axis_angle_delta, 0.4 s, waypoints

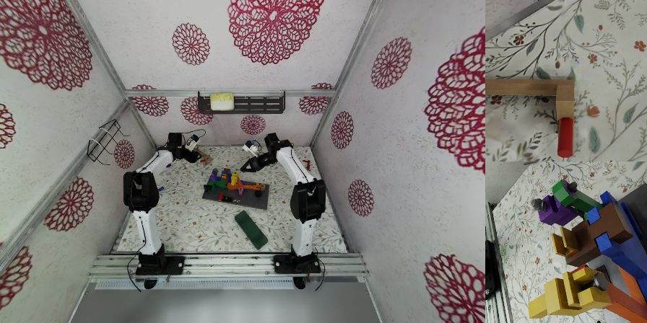R 372 -73 239, -5 85 -53, 69 -35 -63, 32. L 558 209 138, 57 -40 -72, -60 -80 -4, 47. Camera -118 -61 887, 64 -1 -77, -1 -100 0

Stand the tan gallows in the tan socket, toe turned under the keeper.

right position: 0.0 0.0 0.0; rotation: -0.23 0.90 0.36 0.1; gripper: 3.3
left position: 0.7 0.0 -2.0; rotation: -0.47 0.75 -0.46 3.5; gripper: 4.7
